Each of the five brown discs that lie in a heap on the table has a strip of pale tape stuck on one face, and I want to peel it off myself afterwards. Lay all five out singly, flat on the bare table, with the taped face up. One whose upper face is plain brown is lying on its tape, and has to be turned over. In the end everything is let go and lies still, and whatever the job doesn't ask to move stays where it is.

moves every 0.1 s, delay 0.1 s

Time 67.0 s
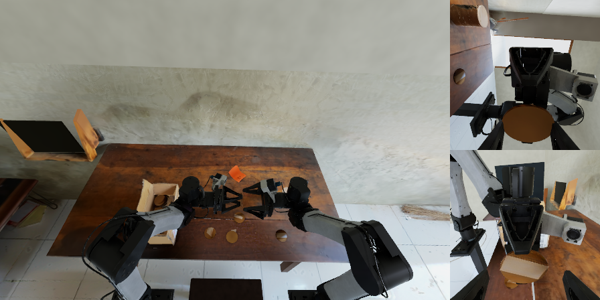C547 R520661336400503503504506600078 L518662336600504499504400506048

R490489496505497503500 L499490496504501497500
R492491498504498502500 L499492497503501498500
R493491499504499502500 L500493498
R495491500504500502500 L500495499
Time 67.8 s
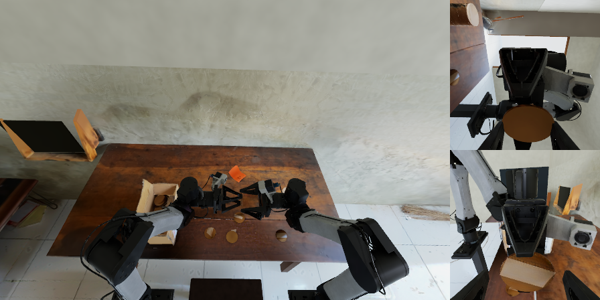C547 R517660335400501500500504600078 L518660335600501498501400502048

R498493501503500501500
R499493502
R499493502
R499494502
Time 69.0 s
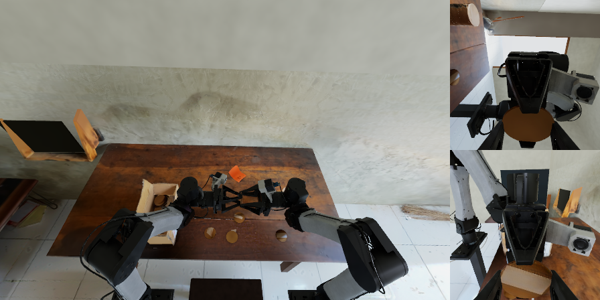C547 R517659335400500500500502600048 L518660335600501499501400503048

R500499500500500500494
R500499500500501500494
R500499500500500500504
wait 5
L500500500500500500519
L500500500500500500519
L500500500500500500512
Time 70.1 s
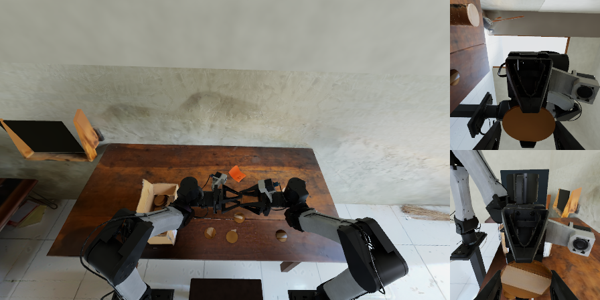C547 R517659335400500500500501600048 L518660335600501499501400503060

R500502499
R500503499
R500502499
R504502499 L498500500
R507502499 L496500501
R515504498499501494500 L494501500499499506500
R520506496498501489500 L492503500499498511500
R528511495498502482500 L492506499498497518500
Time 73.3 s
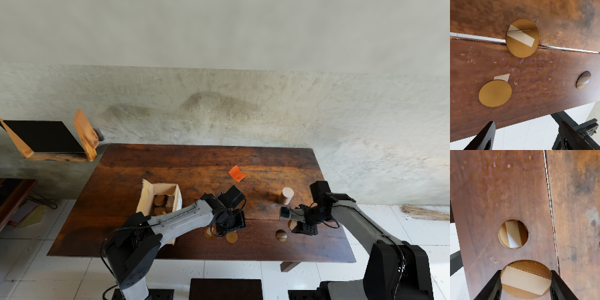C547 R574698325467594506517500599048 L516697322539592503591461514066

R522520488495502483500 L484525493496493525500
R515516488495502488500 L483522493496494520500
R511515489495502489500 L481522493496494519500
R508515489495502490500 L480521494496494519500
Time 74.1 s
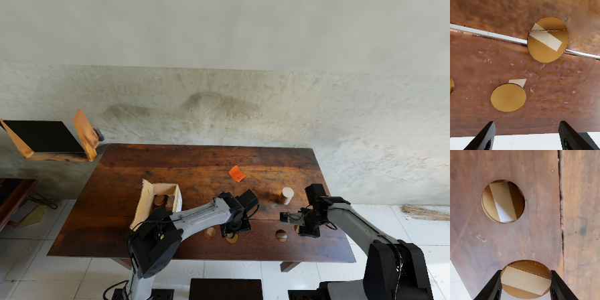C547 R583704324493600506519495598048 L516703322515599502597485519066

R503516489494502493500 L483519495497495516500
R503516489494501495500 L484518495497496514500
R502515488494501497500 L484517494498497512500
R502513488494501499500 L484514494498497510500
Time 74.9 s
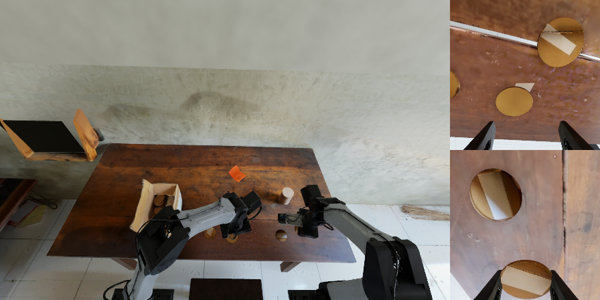C547 R584707323500600505520495598048 L514706321506600501597494522066

R499505492496500501500 L490508496498498506500
R499502496 L493504498499499503500
R499500497 L496502498
R499500497 L498501499
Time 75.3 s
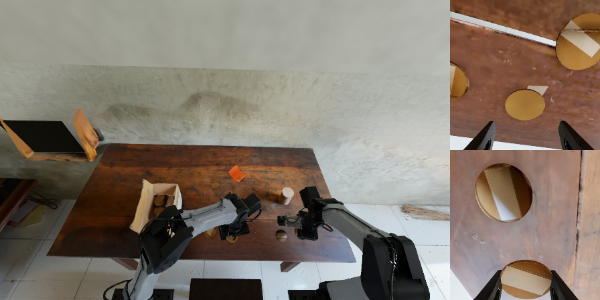C547 R584708322500600502520498598048 L512708320501600500597499523066

R499500497 L499501499
R499500498
hold
hold
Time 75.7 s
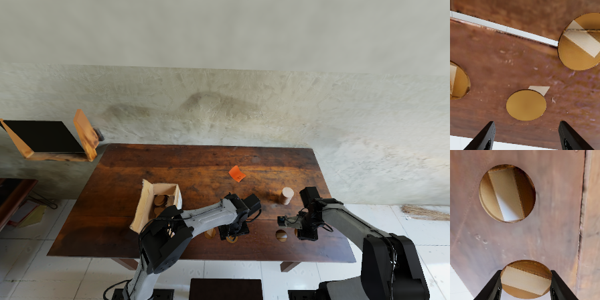C547 R584708322500600501520499598048 L511708320500600500597500523066

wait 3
R500503501 L501504500
R500507501 L501508500
R500510501 L501511500
R500510502 L502512501
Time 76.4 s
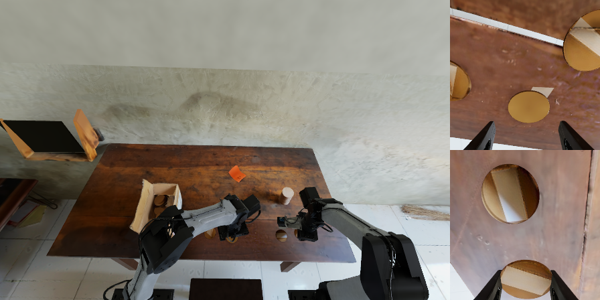C547 R584710320500600499520501598048 L511710320500600500597500523066

R500508504 L503511501
R500507506504500500500 L503512501
R500507506504500500500 L503512501
R500506506503500500500 L503511501
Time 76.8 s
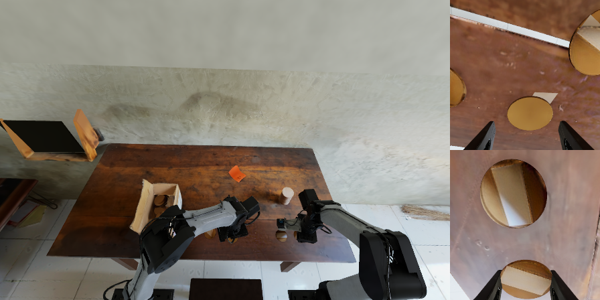C547 R584712320500600499520501598048 L511712320500600500597500523066

R500505506 L503510501
R500505506 L503509501
R500504506 L503507501
R500503505 L502506500
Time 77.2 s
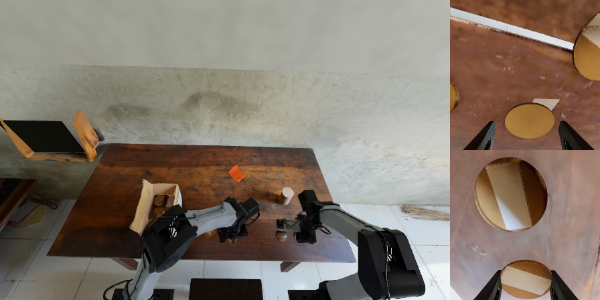C547 R584714320500600499520501598048 L511714320501600500597499523066

R500501505 L502504500
R500501504 L501504500
R500501504 L501503500
R500501504 L502503500
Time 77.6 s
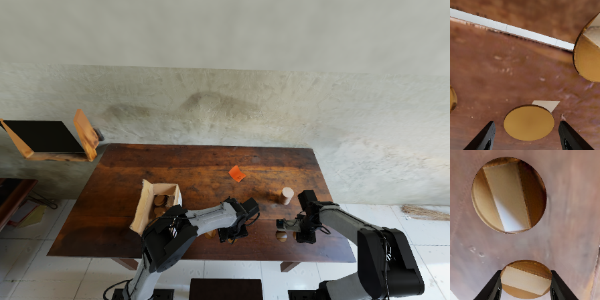C547 R584714321500600500520500598048 L511715320501600500597499523066

R500500504 L501503500
R500500503 L501502500
hold
hold
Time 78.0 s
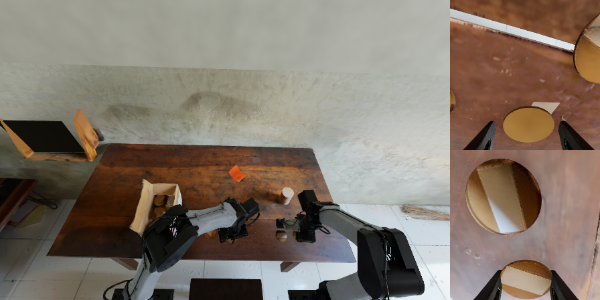C547 R584714322500600501520499598048 L511715320501600500597499523066

hold
hold
hold
R500500499500500500530 L501501500500500500476
R500500499500500500530 L501501500500500500476
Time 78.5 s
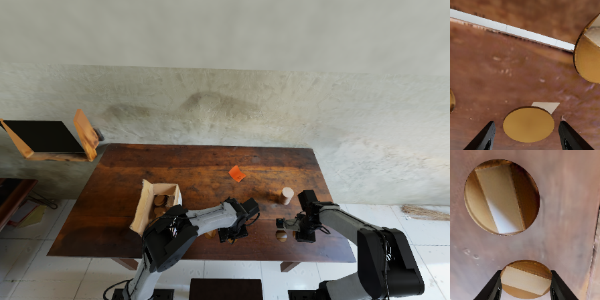C547 R584714322500600501520499598054 L511715320501600500597499523061

R500493503504500500519 L501501500500500500487
R500486508507500500500 L502500500500500500495
R500479511511500501500 L504493501501500498495
R499475513513500503500 L506485503503500496495
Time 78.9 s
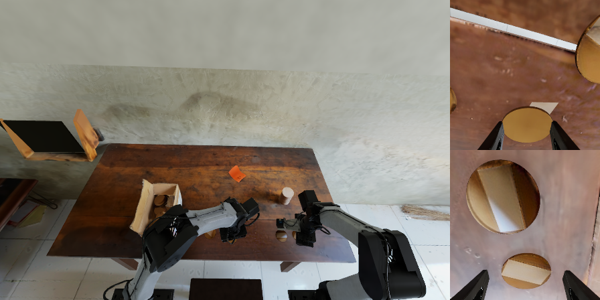C547 R584713322499600504520496598078 L511715320500600500597500523048

R496478511510499508500 L508478504504500493505
R492483508507498513500 L509470505505500490500
R487485505504496518500 L510467506506501483500
R481482506503495521500 L508465505505502478500
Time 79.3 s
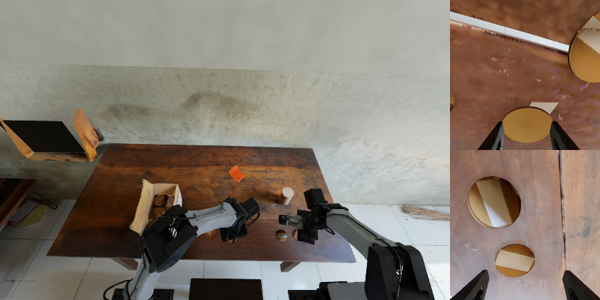C547 R583708324492599513522490597078 L512714320503600502597496523048

R474476507504494522500 L508465506505503473500
R470470510505494523500 L510465511504504471500
R464465511505494524500 L512462515505505469500
R461462510504494524500 L515458516506506468500
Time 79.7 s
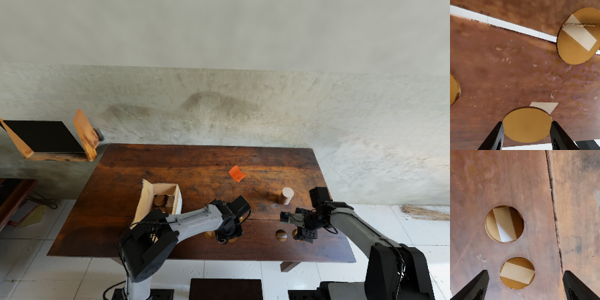C547 R575703326469594513520493598078 L511708320525597503594475523048

R457458510504495525500 L516452515506507467500
R453456509503495525500 L516447515506507467500
R449454508503495525500 L516442516507507467500
R448452508502496526500 L515440515507508467500
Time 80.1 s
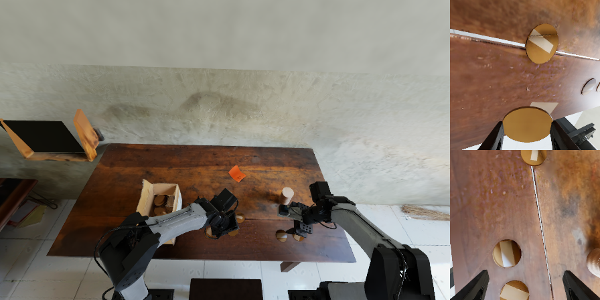C547 R564693328449585513516495599078 L513699324550587504584450520048

R449452509501497526500 L513439514507508467500
R450451509501497526500 L512438513507508467500
R450451509501497526500 L511438512507508467500
R451452510501497526500 L511436511508508467500
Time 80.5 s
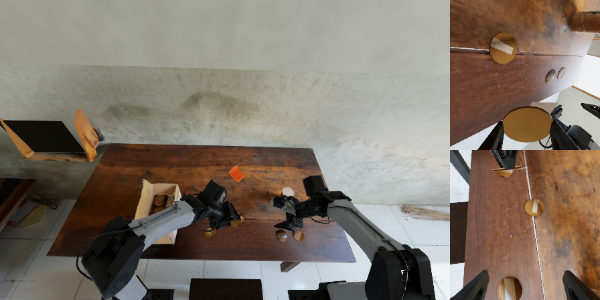C547 R551683330433573511513498599078 L514689328568573504571432518048

R454454511502497526500 L510437510509508466500
R457454513503497526500 L509437509509508466500
R461457513503497527500 L508440507508507466500
R463459513503497527500 L507440507509507465500
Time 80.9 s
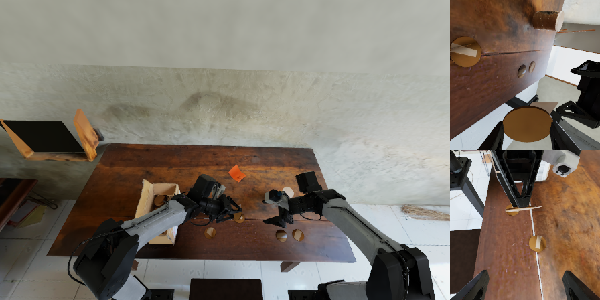C547 R538673331416554508510501599078 L516678332587550503549414514048

R467463512503496527500 L506442506509507465500
R470468508503495526500 L505443506510507465500
R475472506502495526500 L504447505511507467500
R478473506503495526500 L503454503510506470500
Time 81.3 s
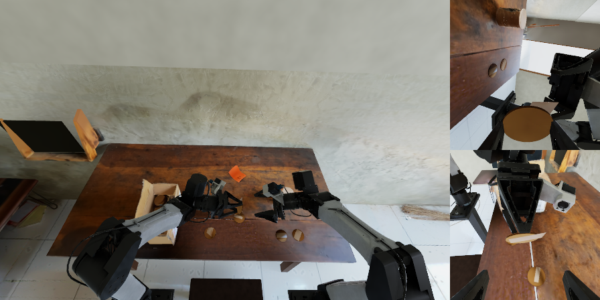C547 R530666333406534506508504600078 L518670334597524502524404512048

R479473506504495526500 L500460501510505476500
R478473506506494525500 L499462500510504480500
R483474505507495519500 L497464500510503485500
R484473504509496515500 L496470500509503489500
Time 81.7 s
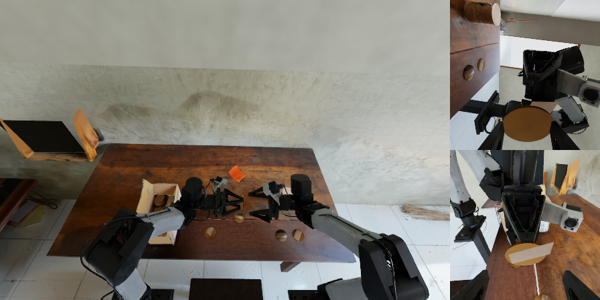C547 R525666334401516504505509599078 L519666335600509500509401510048

R486473503509497512500 L495477499508502493500
R486478501508497510500 L495482499507501495500
R489484500506498508500 L496485500506501496500
R490487500505499506500 L496486500506501496500
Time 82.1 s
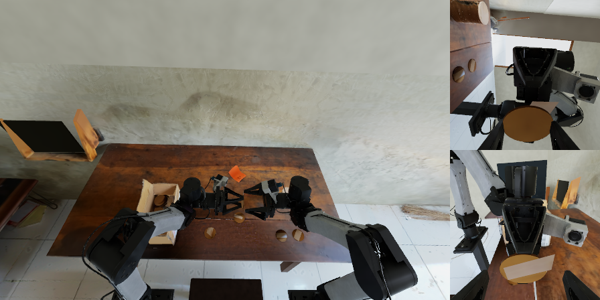C547 R521662335400504501502506600078 L519663335600504499504400508048

R490488500505500505500 L496487500506501496500
R490490501505500504500 L497490499505501497500
R491492502504501503500 L499493499503500498500
R493494503503501502500 L500495499
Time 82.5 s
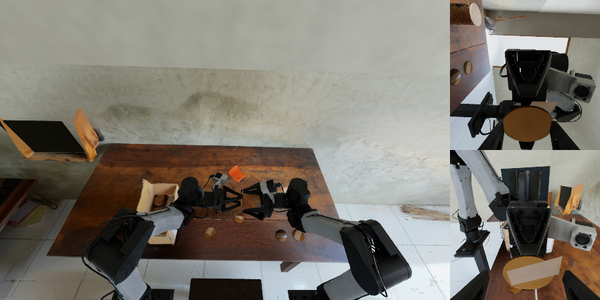C547 R518660334400501499499504600078 L518660335600501498501400503048

R495493503503502501500 L500497499
R496494504503502501500 L500498499
R497494505503503501500 L500498499
R497494505503502501500 L500498500
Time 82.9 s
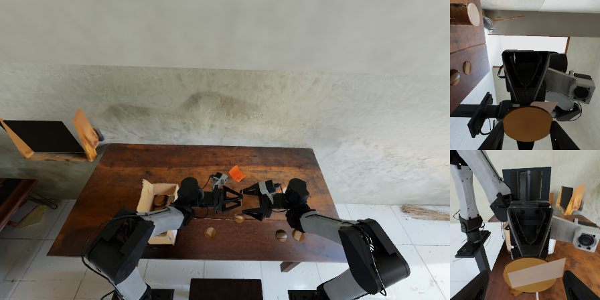C547 R518660333400501498498504600078 L518660335600501498501400503048

R497494505503502501500 L500498500
R498494504503502501500
R498494504503502501500
R499494503503501501500
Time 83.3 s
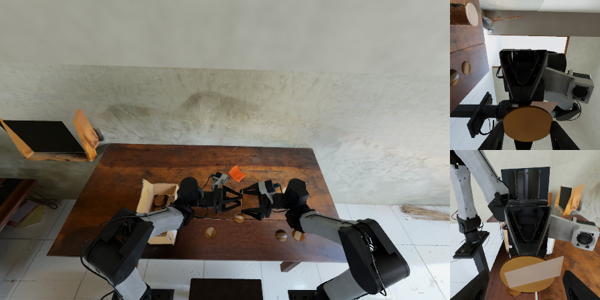C547 R517660334400501500500504600078 L518660335600501498501400502048

R499495502
R500496501
R500498501
hold
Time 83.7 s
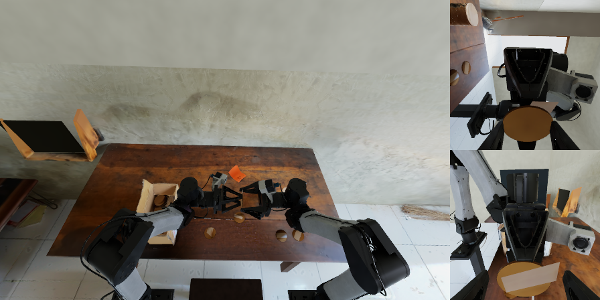C547 R517659335400500501501501600078 L518660335600501498501400502048

hold
hold
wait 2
R500501500500500500464
R500501500500500500464
